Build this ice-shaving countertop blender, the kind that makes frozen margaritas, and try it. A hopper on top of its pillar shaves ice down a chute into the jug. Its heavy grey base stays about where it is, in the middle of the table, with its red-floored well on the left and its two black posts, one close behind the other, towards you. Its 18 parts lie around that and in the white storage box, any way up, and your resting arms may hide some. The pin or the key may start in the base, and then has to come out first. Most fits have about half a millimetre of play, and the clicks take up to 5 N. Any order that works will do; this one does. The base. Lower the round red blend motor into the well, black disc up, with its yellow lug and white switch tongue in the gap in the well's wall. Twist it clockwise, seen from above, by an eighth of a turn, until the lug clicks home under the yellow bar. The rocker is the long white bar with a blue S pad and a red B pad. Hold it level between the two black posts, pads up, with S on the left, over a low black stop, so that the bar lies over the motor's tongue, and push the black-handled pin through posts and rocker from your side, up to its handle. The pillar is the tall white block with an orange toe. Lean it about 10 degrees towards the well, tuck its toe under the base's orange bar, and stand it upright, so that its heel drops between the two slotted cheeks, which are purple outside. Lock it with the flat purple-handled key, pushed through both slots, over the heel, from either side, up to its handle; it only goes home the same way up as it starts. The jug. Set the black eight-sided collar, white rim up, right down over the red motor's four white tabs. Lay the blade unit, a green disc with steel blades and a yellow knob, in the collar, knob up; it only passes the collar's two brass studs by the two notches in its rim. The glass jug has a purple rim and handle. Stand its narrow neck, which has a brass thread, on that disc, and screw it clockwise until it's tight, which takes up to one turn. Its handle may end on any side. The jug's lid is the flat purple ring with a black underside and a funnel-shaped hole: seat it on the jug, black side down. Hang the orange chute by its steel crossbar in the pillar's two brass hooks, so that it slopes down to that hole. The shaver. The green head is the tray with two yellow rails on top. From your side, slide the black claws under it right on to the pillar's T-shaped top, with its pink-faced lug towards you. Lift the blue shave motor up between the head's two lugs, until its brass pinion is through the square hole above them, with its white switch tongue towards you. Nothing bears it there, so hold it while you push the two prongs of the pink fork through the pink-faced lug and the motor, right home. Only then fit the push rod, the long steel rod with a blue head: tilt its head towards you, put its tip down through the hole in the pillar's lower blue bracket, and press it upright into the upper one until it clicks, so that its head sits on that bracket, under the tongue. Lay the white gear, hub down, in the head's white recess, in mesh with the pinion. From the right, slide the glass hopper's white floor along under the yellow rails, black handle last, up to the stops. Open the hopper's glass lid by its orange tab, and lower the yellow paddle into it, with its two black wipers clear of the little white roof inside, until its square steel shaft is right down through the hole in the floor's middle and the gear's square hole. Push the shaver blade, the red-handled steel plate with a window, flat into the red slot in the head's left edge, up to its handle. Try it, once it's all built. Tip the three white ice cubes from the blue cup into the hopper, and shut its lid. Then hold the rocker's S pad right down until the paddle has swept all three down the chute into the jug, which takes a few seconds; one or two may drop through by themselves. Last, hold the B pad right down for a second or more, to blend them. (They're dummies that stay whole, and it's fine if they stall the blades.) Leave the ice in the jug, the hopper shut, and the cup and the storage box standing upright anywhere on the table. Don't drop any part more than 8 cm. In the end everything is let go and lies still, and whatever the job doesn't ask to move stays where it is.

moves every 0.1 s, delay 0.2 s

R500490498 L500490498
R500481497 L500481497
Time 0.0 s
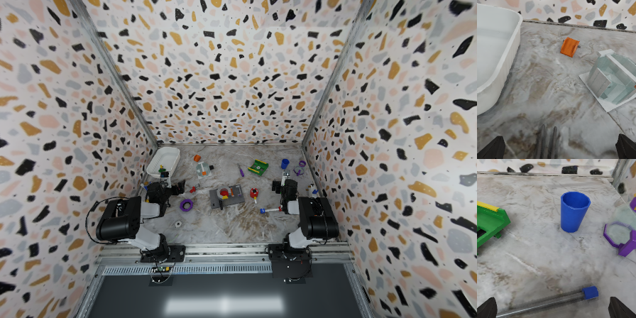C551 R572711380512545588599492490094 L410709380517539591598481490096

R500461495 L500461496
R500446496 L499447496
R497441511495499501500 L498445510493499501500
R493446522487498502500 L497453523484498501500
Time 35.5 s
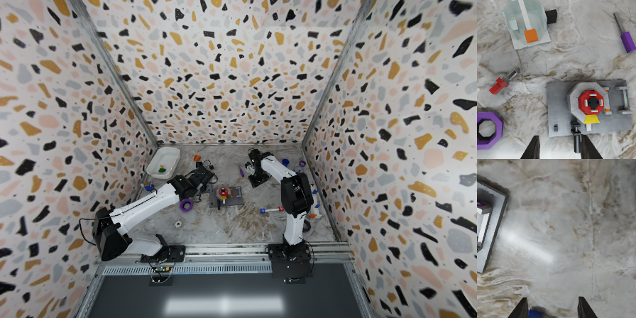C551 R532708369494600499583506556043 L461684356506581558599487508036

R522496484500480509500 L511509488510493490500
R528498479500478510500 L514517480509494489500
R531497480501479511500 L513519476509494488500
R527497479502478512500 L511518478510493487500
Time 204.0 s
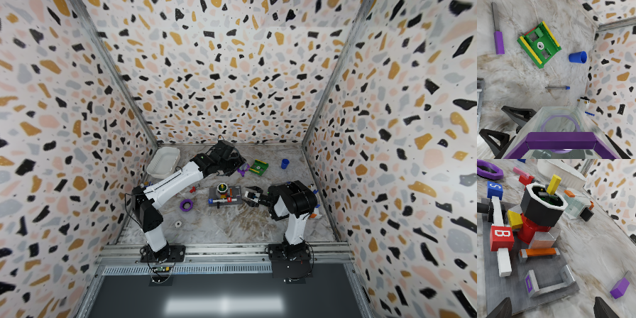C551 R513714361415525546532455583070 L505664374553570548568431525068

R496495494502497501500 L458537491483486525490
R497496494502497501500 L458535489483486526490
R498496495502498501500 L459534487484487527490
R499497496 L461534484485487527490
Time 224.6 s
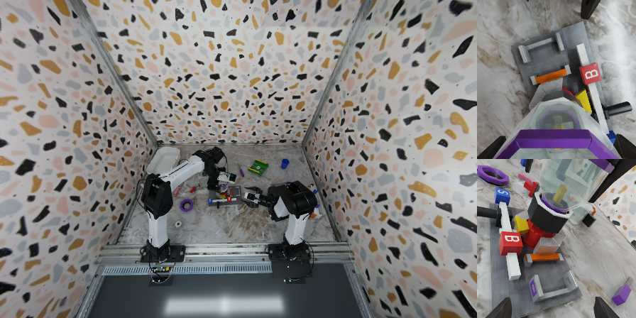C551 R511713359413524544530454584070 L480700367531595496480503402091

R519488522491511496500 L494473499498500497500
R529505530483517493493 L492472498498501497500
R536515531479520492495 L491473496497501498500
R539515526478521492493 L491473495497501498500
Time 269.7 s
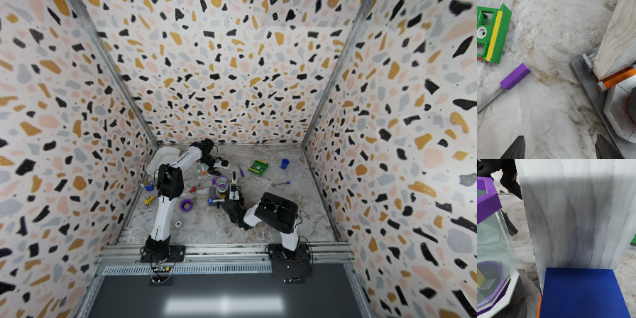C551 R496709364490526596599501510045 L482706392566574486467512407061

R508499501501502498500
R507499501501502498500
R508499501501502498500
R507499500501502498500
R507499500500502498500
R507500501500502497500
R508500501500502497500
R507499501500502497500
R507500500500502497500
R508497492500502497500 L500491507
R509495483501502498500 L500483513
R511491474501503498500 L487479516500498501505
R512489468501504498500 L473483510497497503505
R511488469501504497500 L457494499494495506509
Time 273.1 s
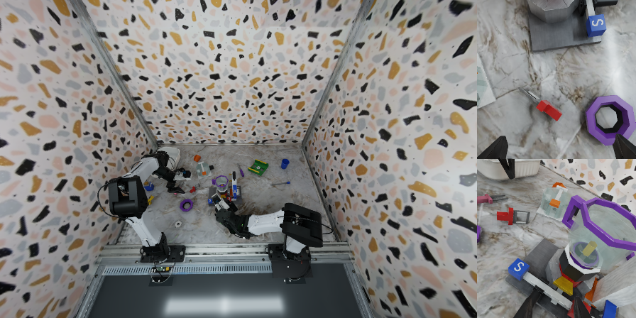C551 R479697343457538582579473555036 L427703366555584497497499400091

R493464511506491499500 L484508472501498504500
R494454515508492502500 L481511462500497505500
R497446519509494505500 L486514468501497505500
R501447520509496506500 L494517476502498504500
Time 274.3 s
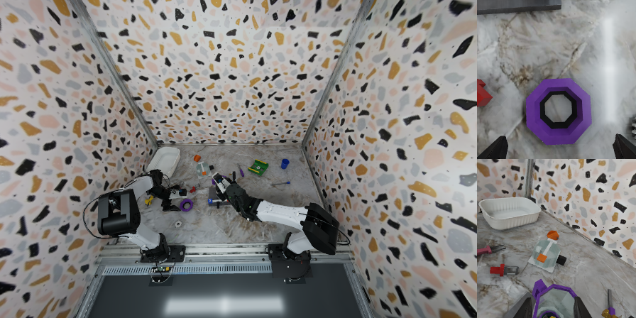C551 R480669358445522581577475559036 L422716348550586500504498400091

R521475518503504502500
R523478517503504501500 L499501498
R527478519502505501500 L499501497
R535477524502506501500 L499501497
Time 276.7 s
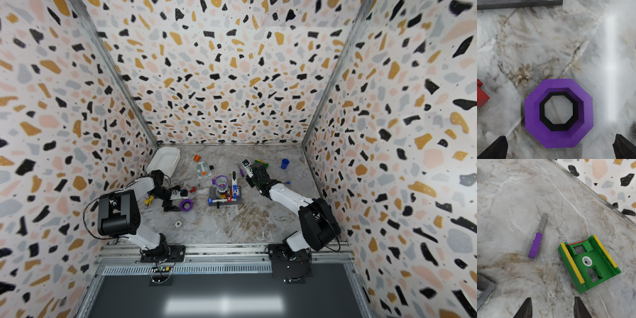C551 R524694383481562576580465549036 L422717348549587501505498400091

R511550506495504495500
R507537505498504499500
R498520506503507507500
R490505508507510514500
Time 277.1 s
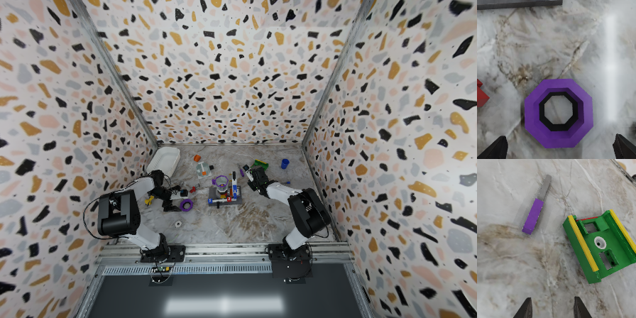C551 R528711383487571569576463553036 L422717348549587501505498400091

R485500506508512520500
R482501503506512522500
R482500501505512524500
R481499501505513525500
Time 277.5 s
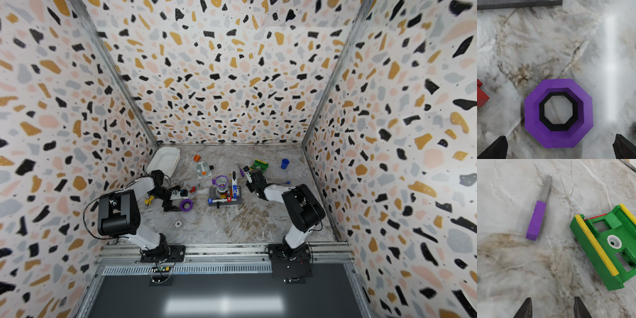C551 R524715384484567572585472545036 L422717348549587501505498400091

R483503506504511521500
R486506510503508516500
R491507514502507512500
R495502512502505508500
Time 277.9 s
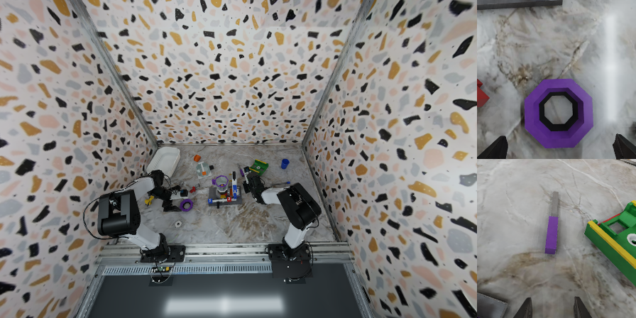C551 R518716384478561576593490535036 L422717348549587501505498400091

R495497513503503506500
R495495514504501504500
R496497515504501502500
R497500514503501501500
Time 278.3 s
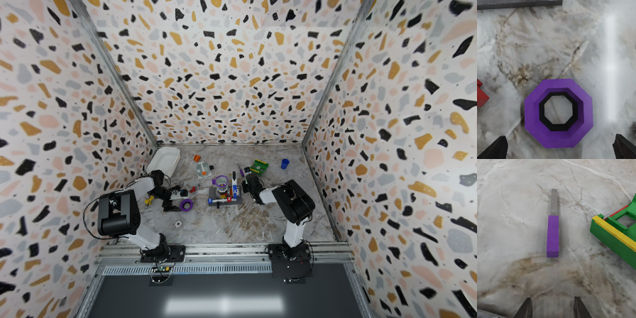C551 R516719386477560577595497531036 L422717348549587501505498400091

R498500513
R498499513
R499498511
R500497509
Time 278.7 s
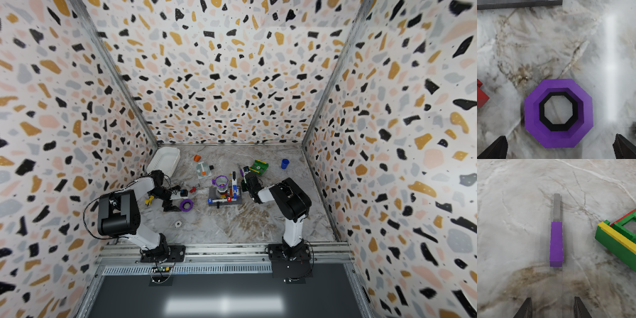C551 R515721388476559577595498531036 L422717348549587501505498400091

R501497508
R502497507
R502497507
R502497506
R502497506
R502497506
R502497506
R502497506
R502497506
R502498504
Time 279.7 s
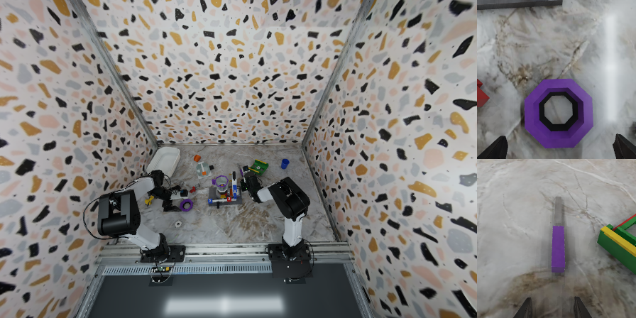C551 R514721389475558578595498531036 L422717348549587501505498400091

R502499502
hold
hold
R499501509
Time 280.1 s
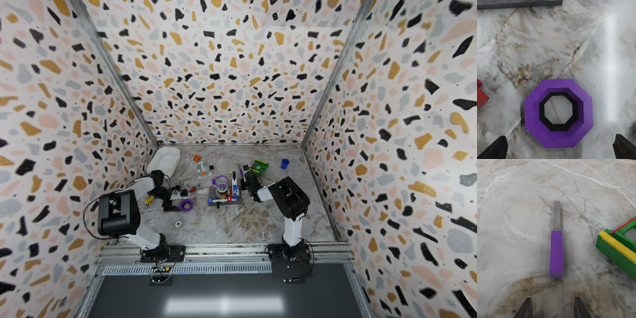C551 R514720390476557578595498531036 L422717348549587501505498400091

R497502515501501500500
R497502516
R498505512
R498506509
R498506509
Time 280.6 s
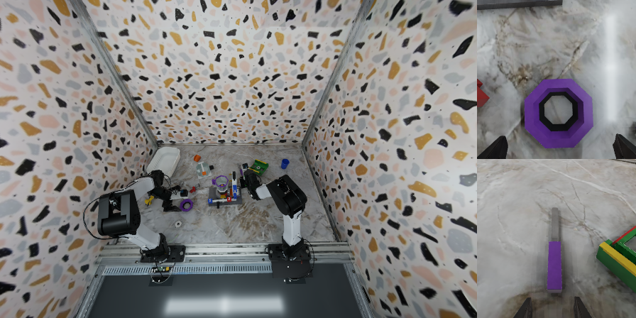C551 R513721394476556579595499530036 L422717348549587501505498400091

R498506508
R498504507
R498504507
R498505507
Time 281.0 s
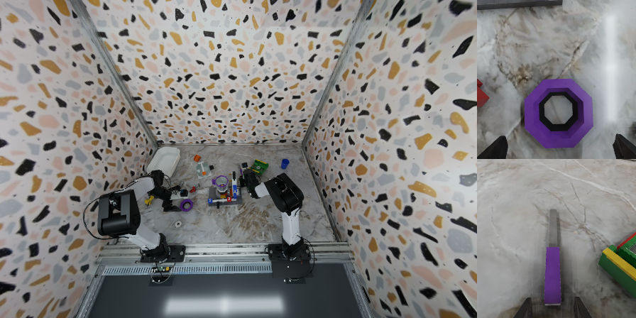C551 R513723397477557579596499529036 L422717348549587501505498400091

R499504505
R500502503
hold
hold
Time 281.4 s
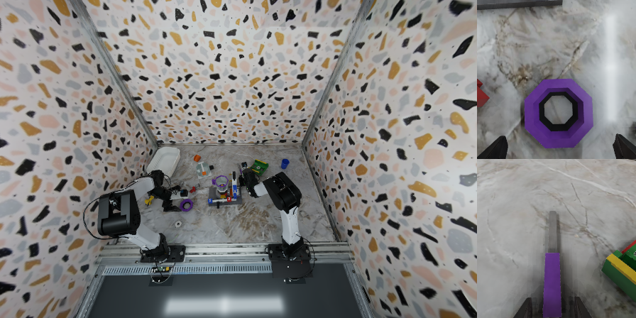C551 R512724399477557579596499529036 L422717348549587501505498400091

hold
R500500501500499500464
R500500501500499500464
R500500500500500499486
R500500500500500499487
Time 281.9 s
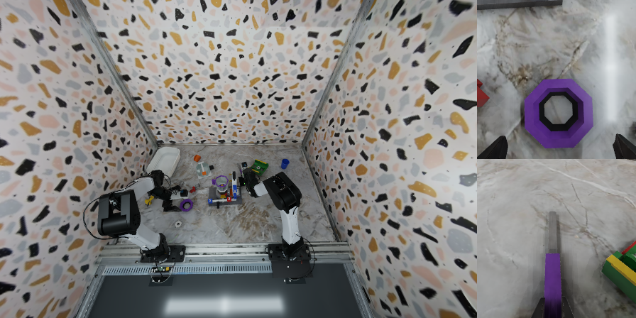C551 R512724399477556579596499529014 L422717348549587501505498400091

R500500500500500499487
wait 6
R500490499
R500479499
R505465499502501502490
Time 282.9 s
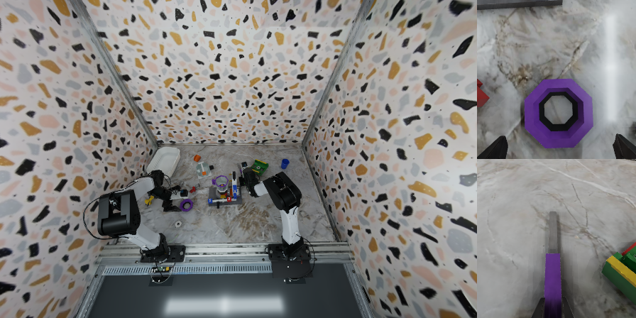C551 R512724399476557579596499530014 L422717348549587501505498400091

R510451498504502505490
R505434504510502510490
R501428508512501514490
R496429508513500516490
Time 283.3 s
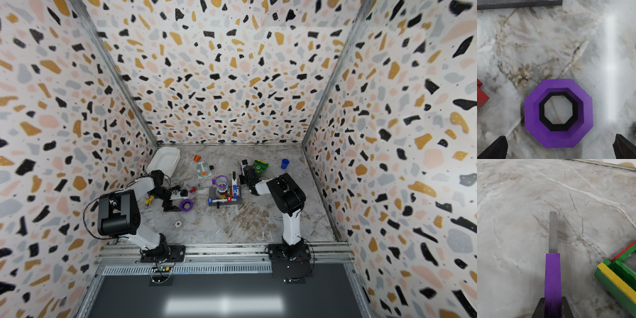C551 R513716400476555580596499529014 L422717348549587501505498400091

R493428508514499517490
R492422507515499518490
R492415506517498519490
R486413500517496520490
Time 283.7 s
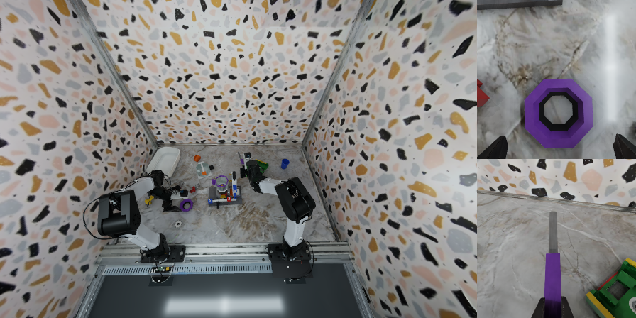C551 R512698402471543585595507529014 L422717348549587501505498400091

R480415493516493520490
R472430485512491518490
R466443479509489516490
R461453474506487514490
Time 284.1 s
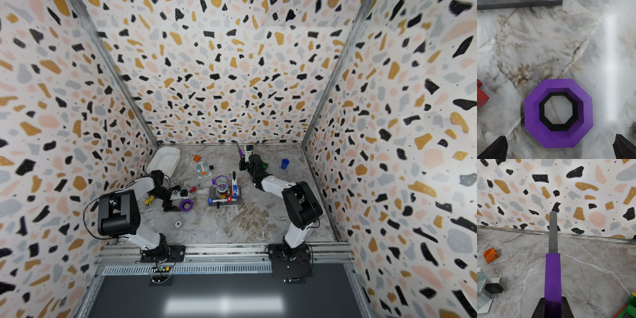C551 R509679404463527589593517533014 L422717348549587501505498400091

R462459472504487513490
R464458471504487513490
R465458469503487513490
R476465476503491511490
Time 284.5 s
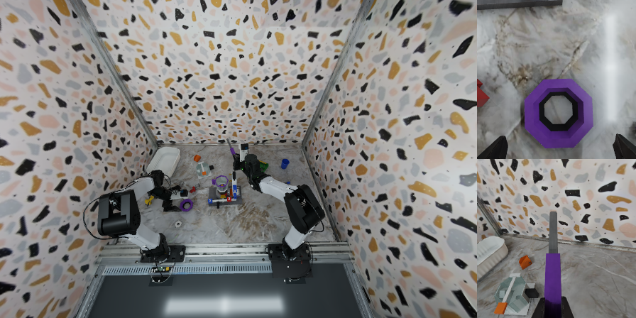C551 R497671397450520584586525545014 L422717348549587501505498400091

R477467474502491511490
R476468472501490511490
R471465466500488511490
R478468472501490510490
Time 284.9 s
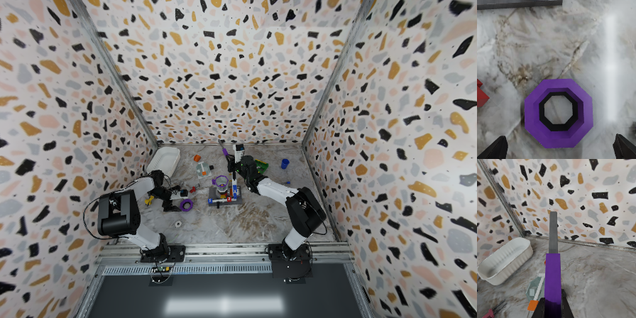C551 R488665390441516579579531553014 L422717348549587501505498400091

R480473470498492509490
R481479466495493508490
R476483460493493508490
R484483469495495507490
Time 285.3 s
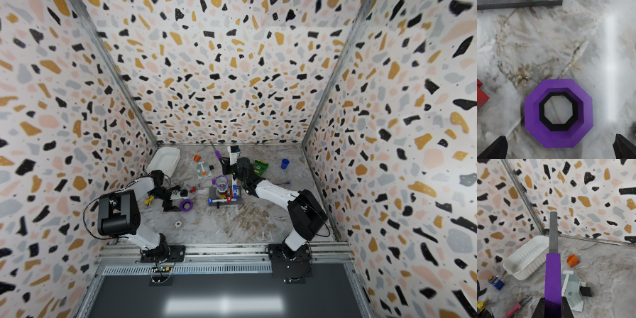C551 R480662382433514572571537559014 L422717348549587501505498400091

R489491470492498506490
R492499469489500504490
R492504464486501503490
R495503471489501502490
